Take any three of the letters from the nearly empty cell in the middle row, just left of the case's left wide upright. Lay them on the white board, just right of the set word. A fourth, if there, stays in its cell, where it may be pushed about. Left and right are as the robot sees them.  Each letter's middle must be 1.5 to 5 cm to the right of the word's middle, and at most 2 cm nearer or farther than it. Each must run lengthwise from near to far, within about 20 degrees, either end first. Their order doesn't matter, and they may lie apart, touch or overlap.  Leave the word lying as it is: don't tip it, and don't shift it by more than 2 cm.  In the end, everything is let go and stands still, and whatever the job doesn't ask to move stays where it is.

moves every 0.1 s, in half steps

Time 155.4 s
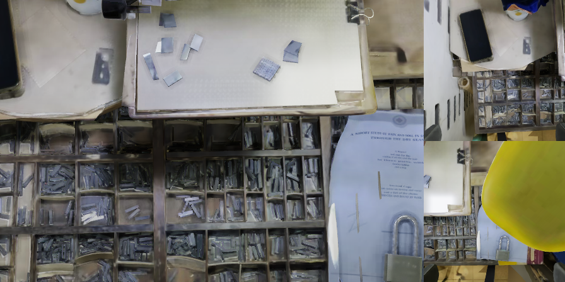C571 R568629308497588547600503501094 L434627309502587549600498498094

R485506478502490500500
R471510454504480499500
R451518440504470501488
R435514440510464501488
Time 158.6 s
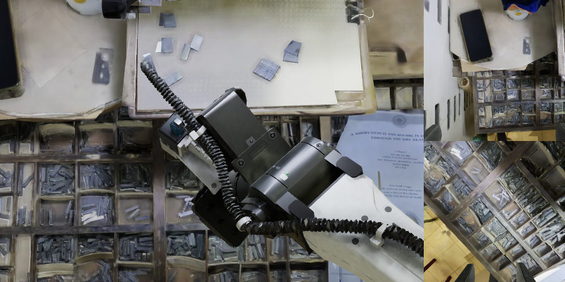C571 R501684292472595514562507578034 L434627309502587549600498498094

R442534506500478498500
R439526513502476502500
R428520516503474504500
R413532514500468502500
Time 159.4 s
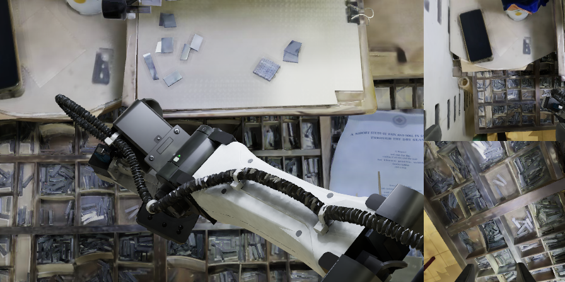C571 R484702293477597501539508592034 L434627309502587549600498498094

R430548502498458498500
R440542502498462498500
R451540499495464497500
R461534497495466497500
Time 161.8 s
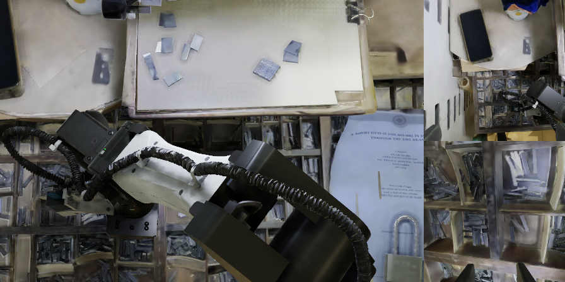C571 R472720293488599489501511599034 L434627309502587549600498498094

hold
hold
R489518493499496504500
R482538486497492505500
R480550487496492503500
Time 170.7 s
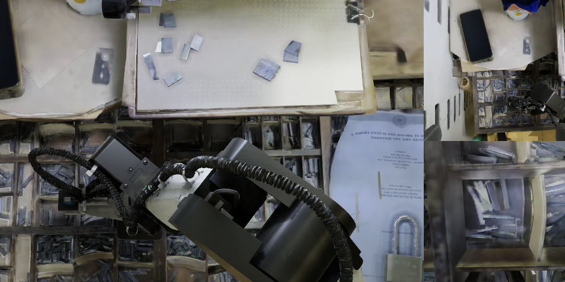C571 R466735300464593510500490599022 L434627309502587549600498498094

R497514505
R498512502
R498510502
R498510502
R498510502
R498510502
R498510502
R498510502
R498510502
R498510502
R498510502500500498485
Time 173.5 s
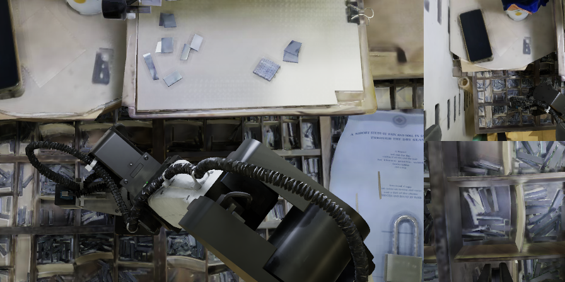C571 R465730301461591512501488599007 L434627309502587549600498498094

R506496497
R507506495
R507508495
R504504497
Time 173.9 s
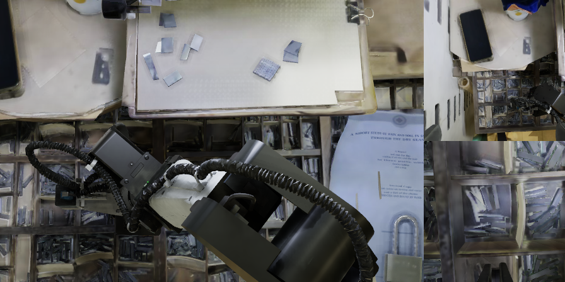C571 R466729301462592511500488599007 L434627309502587549600498498094

hold
hold
hold
R507494495502500502500
R514486488
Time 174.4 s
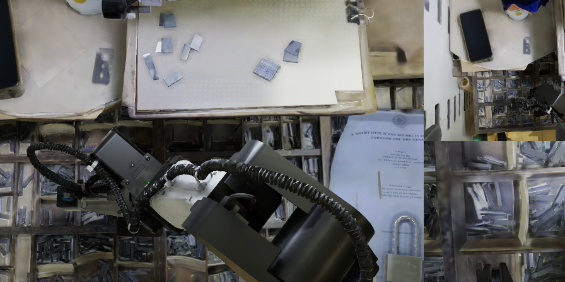C571 R468730299463592510500489599007 L434627309502587549600498498094

R520452483507506509500
R512414488515512518500
R503388495514524528500
R496382499511536533500
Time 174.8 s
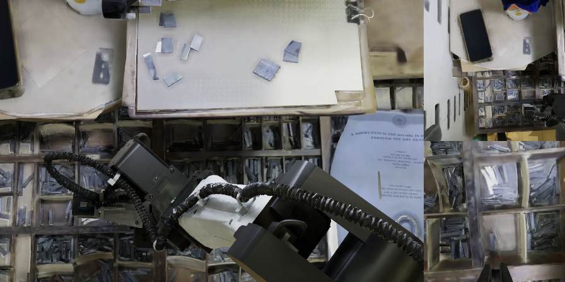C571 R474719296460590515506486599007 L434627309502587549600498498094

R498394502507544535500
R504408499503548534500
R512414500500550532500
R514414502501552534500
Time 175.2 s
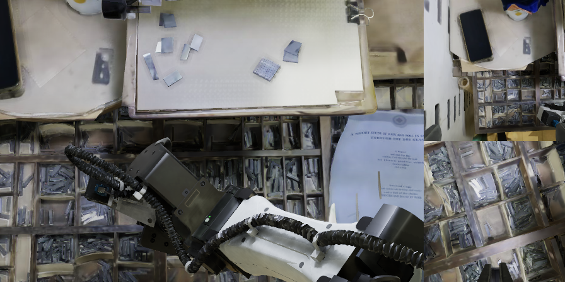C571 R478705295453584526530487595007 L434627309502587549600498498094

R521412505503552534500
R529412506504552532500
R538414509506554529500
R546418510506554525500
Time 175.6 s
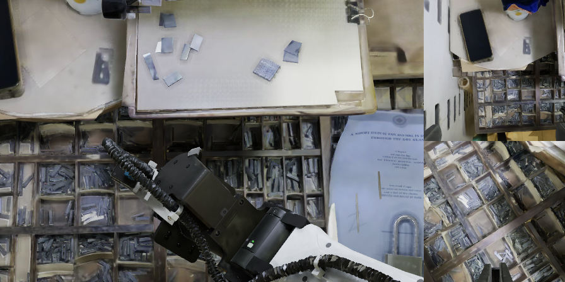C571 R485691296450576541553490584007 L434627309502587549600498498094

R560426512505556522500
R566432513503556520500
R575436520502556516500
R582436525504558516500
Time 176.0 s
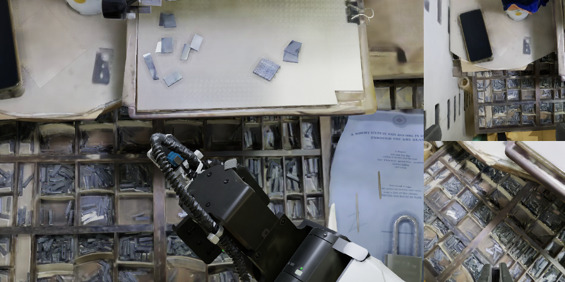C571 R494678297454569555573494568007 L434627309502587549600498498094

R590436534504558514500
R592434538506560511500
R593432545505560509500
R588424554508558511500
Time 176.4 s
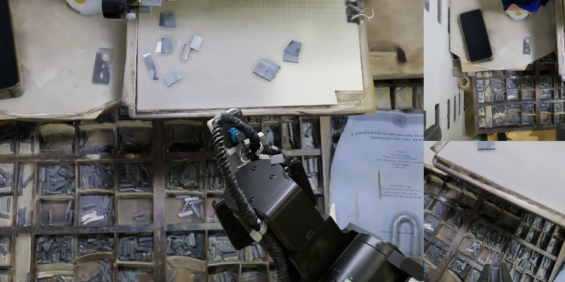C571 R509670302469567567589495546007 L434627309502587549600498498094

R578416564512554512500
R568418567514548512500
R555428561512542510500
R546438570512538510500
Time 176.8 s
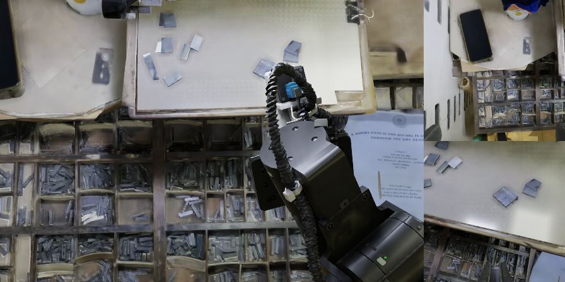C571 R521661310483564575597497524007 L434627309502587549600498498094

R540446581511536509500
R537456590511536507500
R522470598511530509500
R508476600516526512500
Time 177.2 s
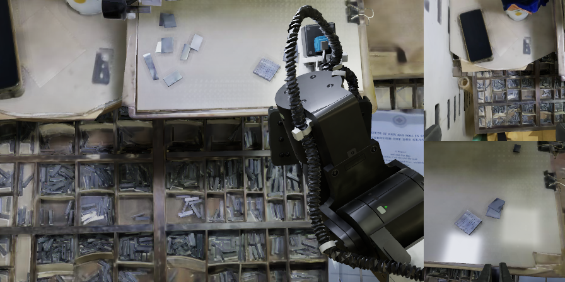C571 R528661321496565576600496508007 L434627309502587549600498498094

R497478591518520514500
R485480583520514515500
R478476576523510517500
R477472566525508517500
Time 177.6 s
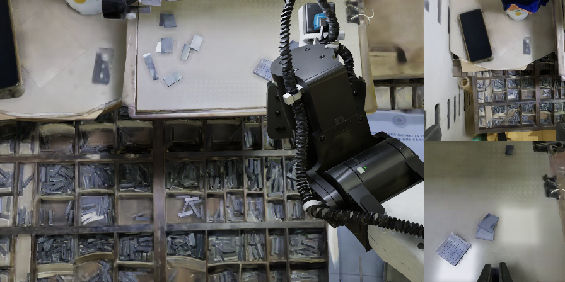C571 R528665328500565576600497503007 L434627309502587549600498498094

R482474547520506513500
R488476532516506512500
R493486521509506509500
R495492519507504507500
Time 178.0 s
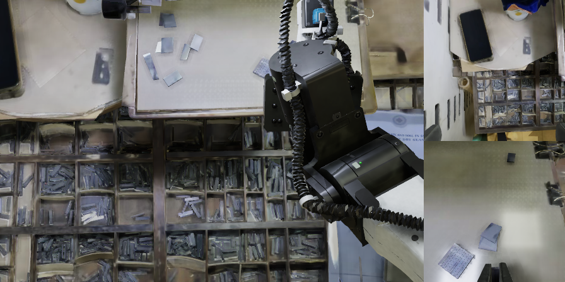C571 R528665330499563577600498502007 L434627309502587549600498498094

R496496515505504505500
R498502512505504503500
R497506508503504504500
R499510504500504502500
R499508506
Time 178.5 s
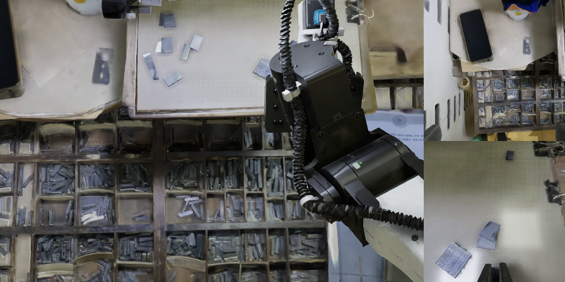C571 R528666330499564577600498502007 L434627309502587549600498498094

R497506506
R497506506
R497506506
R497504508
R497504508
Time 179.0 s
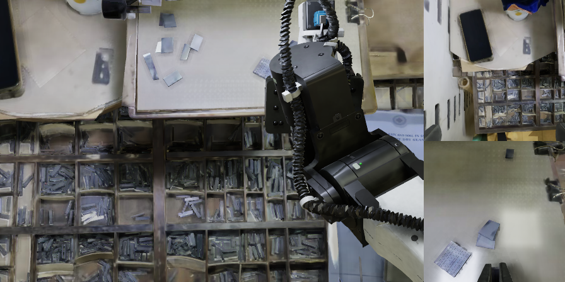C571 R528666329500564577600498502007 L434627309502587549600498498094

R497502508
R497502508
R497498508
R497494506
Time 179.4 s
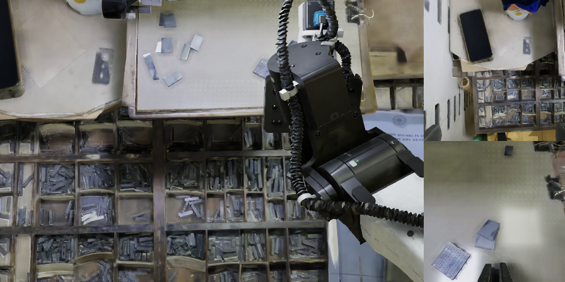C571 R528667330500564576600499500007 L434627309502587549600498498094

R499494504
R499496504
hold
hold
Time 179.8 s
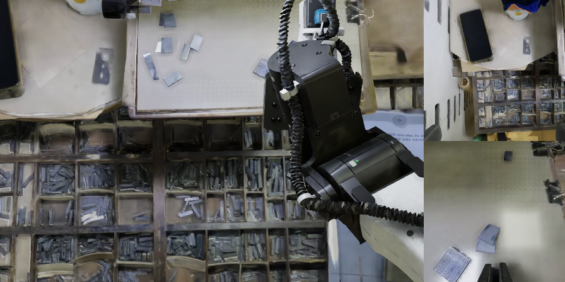C571 R528666331500563578600500500007 L434627309502587549600498498094

hold
hold
R500502498498500500508
R500500498500500500508
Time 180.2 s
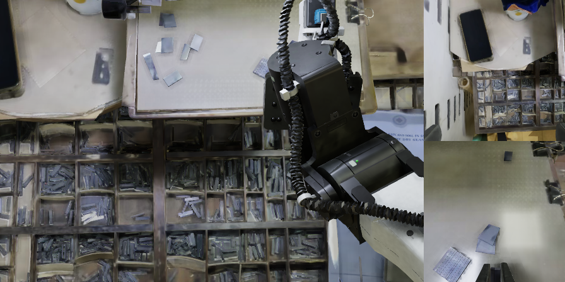C571 R528666331500563578600500500009 L434627309502587549600498498094

R500500498500500500505
hold
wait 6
R500482500
R500466500
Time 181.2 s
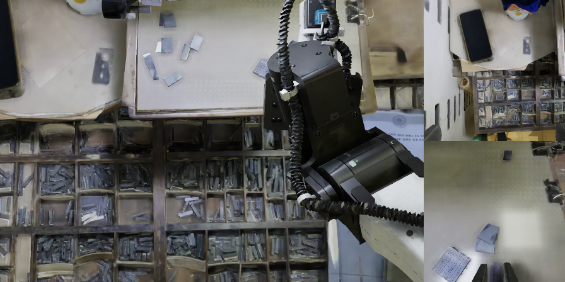C571 R528667330501563577600499500014 L434627309502587549600498498094

R496466474498494500500
R493462449500490500500
R478466426498480502500
R461486413496472501500
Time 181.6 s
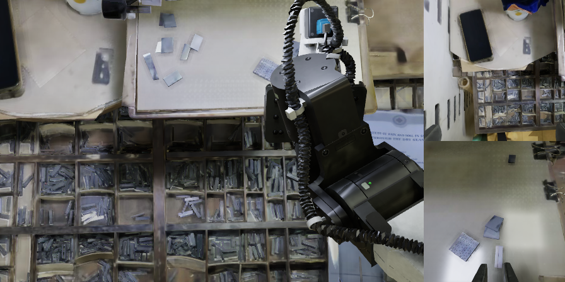C571 R526661324496561579600501505014 L434627309502587549600498498094

R464512418489472495500
R453534424483466494500
R444538431481462493500
R445532441483464494500
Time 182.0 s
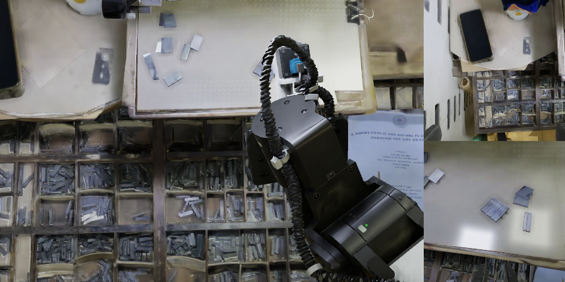C571 R519665315486565574598500518014 L434627309502587549600498498094

R440534446483460494500
R434540449483458492500
R444536457485462492500
R436546461482458490500
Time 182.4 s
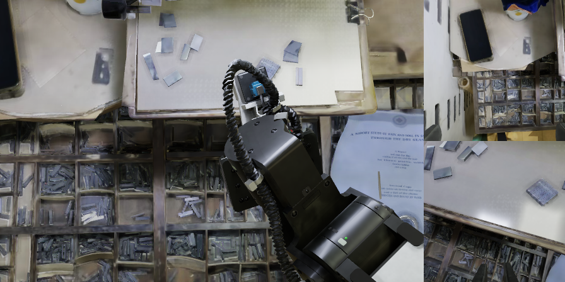C571 R511669309477570568594499534014 L434627309502587549600498498094

R432552463481456491500
R437544466483460492500
R429542470485458492500
R420536475487454494500
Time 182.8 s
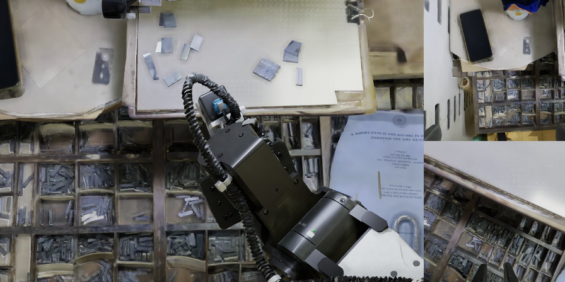C571 R504678304472578556588497548014 L434627309502587549600498498094

R429524482492460497500
R421518487492458497500
R412512490492454499500
R418504493494460501500
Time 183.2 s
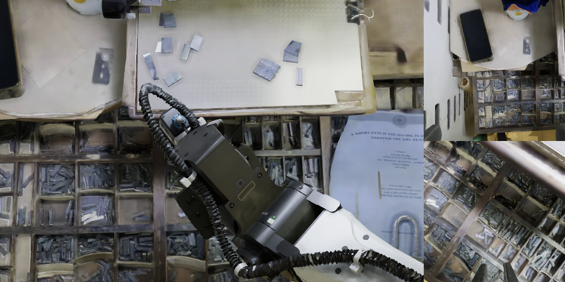C571 R496686302469584545578496562014 L434627309502587549600498498094

R418516491492458499500
R416522490491454495500
R426512492494460499500
R426520488491458495500
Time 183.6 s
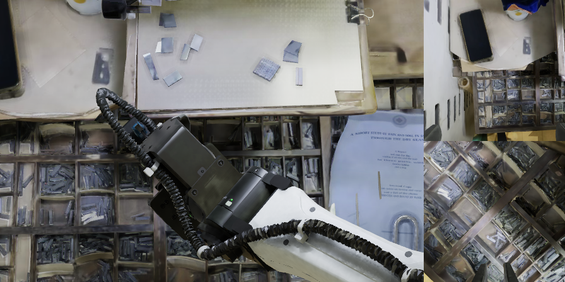C571 R488693301467588535568495574014 L434627309502587549600498498094

R426524488489454493500
R418540489488448486500
R425552482485446480500
R438558474485446476500
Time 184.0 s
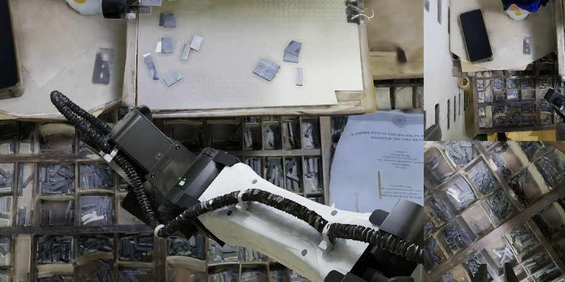C571 R478700302468591526552493585014 L434627309502587549600498498094

R448558473482446474500
R458560474484446470500
R466560472484448470500
R480544471485460476500
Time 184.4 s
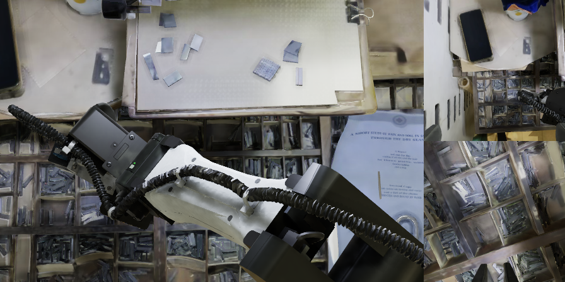C571 R471710302476596517532491594014 L434627309502587549600498498094

R488540469485464476500
R492536473487466478500
R491538477487468478500
R496534474487472480500
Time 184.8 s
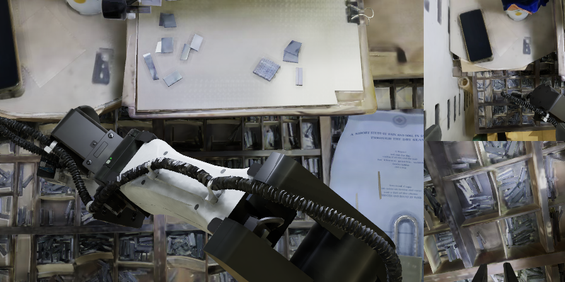C571 R468715302481597513520491598014 L434627309502587549600498498094

R500530474489474479500
R503524475489478481500
R503522477491478481500
R505524479491480481500
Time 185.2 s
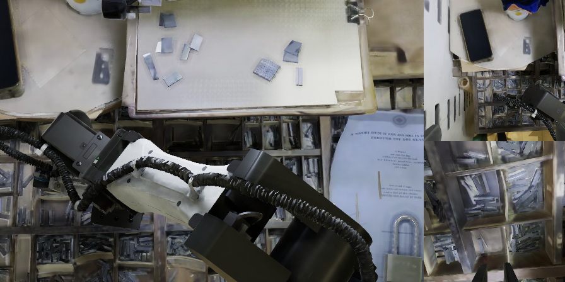C571 R467718301486598510512491599014 L434627309502587549600498498094

R507524479491482481500
R507524479491482481500
R509516479492486485500
R509510479490488487500
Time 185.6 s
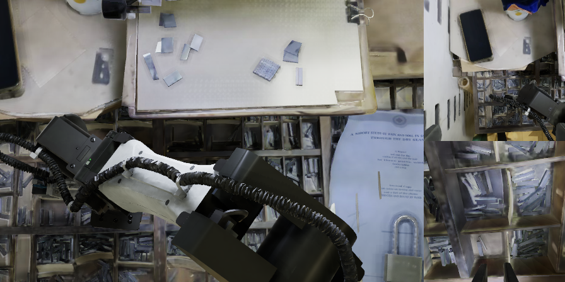C571 R467721301489599510507491599014 L434627309502587549600498498094

R509506481490490489500
R507506481490492489500
R507506481491492491500
R507506481491492491500
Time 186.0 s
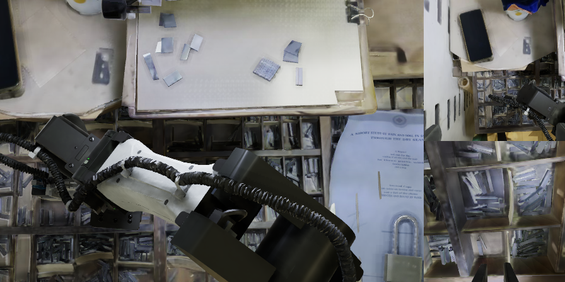C571 R467721301490599510505491599014 L434627309502587549600498498094

R507508481491492491500
R508506483493494493500
R506504487494498497500
R505500491
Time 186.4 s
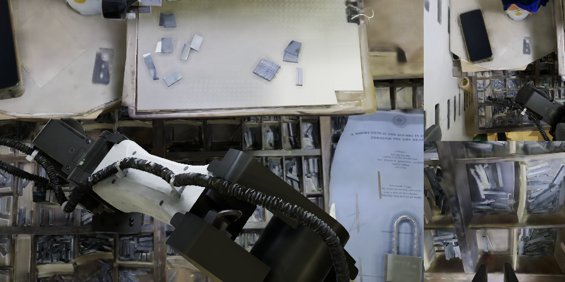C571 R468722299494600507502493600014 L434627309502587549600498498094

hold
hold
hold
hold
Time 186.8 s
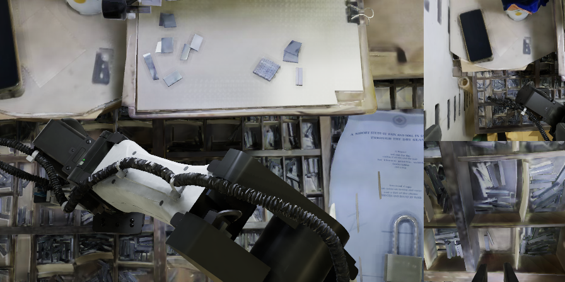C571 R468722299494600506502494600014 L434627309502587549600498498094

hold
hold
hold
R500512498500500498500
R501526492497500496500
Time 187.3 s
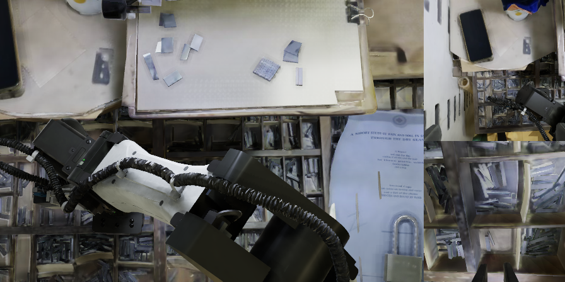C571 R468722298494600506502494600014 L434627309502587549600498498094

R501540492497500494500
R499550494497500492500
R495550497497500494500
R488540502499500496500
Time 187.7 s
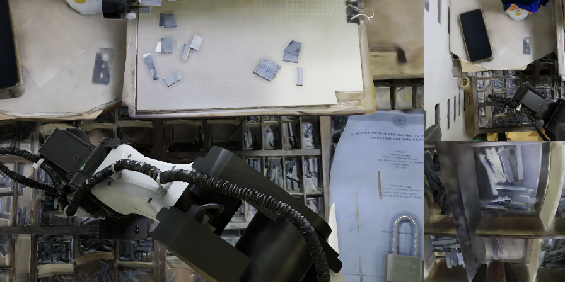C571 R471729297500600502502498600014 L434627309502587549600498498094

R485522506
R483518506
R485518506502500502500
R487522506
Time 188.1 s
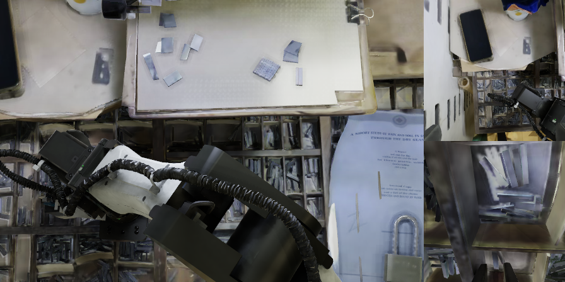C571 R470732297501600501502499600014 L434627309502587549600498498094

R485524506502500500500
R485522506
R485518506
R490518501500500500500
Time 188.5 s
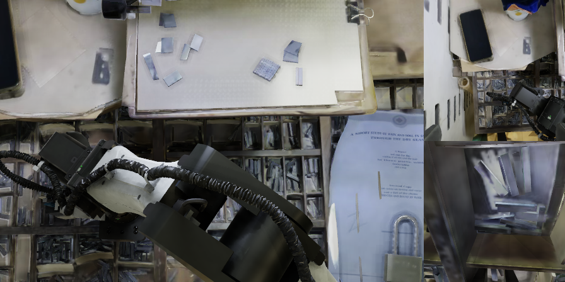C571 R470735297502600501502499600014 L434627309502587549600498498094

R490518501
R492516501
R494512499
R494510499
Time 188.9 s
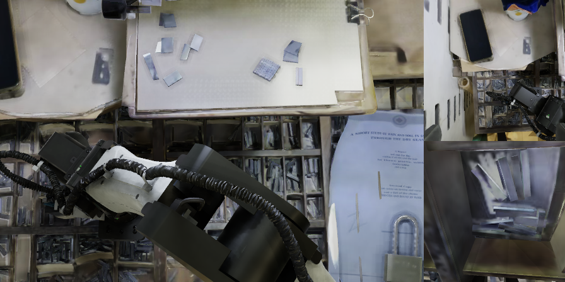C571 R470736297502600501502499600014 L434627309502587549600498498094

R494510499
R494510499
R494510499
R495508497
R495506497
R497506496
R497506496
R498506498
R498506498
R498502498
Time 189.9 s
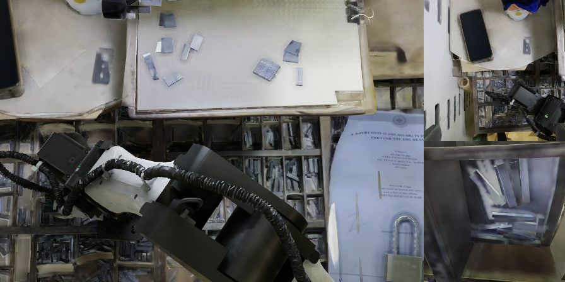C571 R469736298501600501502499600014 L434627309502587549600498498094

R498500500
R500500500500500500495
R500500500500500500495
R502500500500502500495
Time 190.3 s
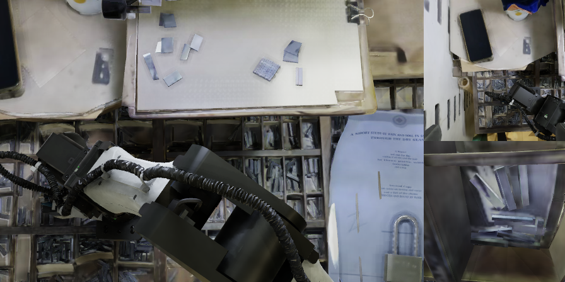C571 R468736298501600501502498600007 L434627309502587549600498498094

R502500500500500500495
R502500500500500500495
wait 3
R498488502502500502508
R494476503503500504500
R496464503505500505500
R497450505505500507500
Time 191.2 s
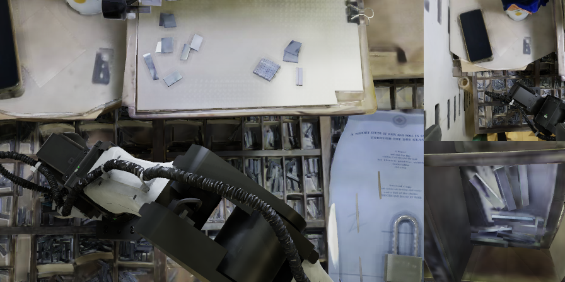C571 R469736297501600501502499600003 L434627309502587549600498498094

R497452505505500507500
R495452507505500507500
R491450511507500507500
R490450514507500507500
